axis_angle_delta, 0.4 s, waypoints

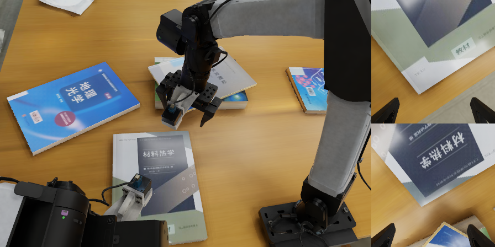R 270 -88 79, -9 11 -99, 60 80 4, 95. L -2 71 63, 18 -19 -96, -58 -81 5, 95. Camera -112 28 567, 58 -18 -80, -18 -98 9

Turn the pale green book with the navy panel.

right position: -1.3 0.2 -1.8; rotation: 0.13 0.92 0.36 4.2
left position: 0.5 0.9 -0.4; rotation: 0.58 -0.78 0.24 2.8
